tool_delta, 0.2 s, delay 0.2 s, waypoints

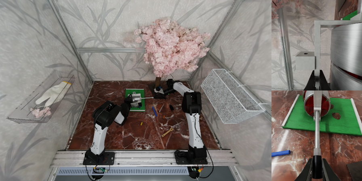R 186 738 532, -81 59 -6, -8 -2 100, 16. L -48 683 507, 22 0 98, 0 100 0, 8. Camera 797, 0 77 64, 100 0 0

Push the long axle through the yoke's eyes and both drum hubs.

R499490503500500500484 L504500491501501500492
